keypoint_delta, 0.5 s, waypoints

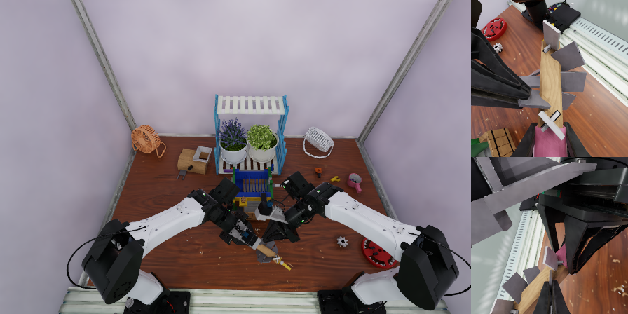R 91 714 264, -73 59 -35, -17 35 92, 3. L 49 744 269, 70 65 -29, -59 30 -75, 27. Camera 882, 0 77 63, 100 0 0

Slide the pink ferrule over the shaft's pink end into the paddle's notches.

R499501501499501506501498497 L500500500491504489509496511
